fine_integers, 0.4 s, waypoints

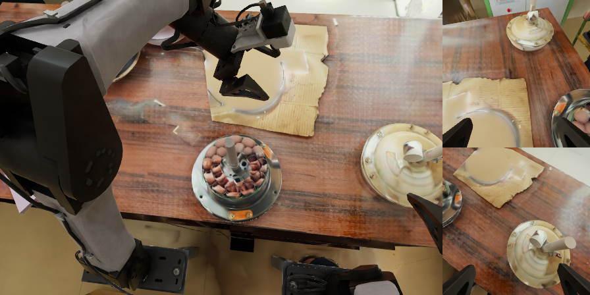R 173 -290 202, 70 30 -65, 51 -85 16, 92. L 362 -33 183, -11 -79 -60, -98 19 -7, 92. Camera 66 4 575, 34 8 -94, 10 -99 -5
17317,-29049,20189,-26492,-8393,-12820,9200,36249,-3275,18283,14610,-18339,8071,9200

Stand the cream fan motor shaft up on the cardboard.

14855,-37279,8753,-26884,-5125,-12400,9200,37823,-12600,9721,13896,-19527,6636,9200
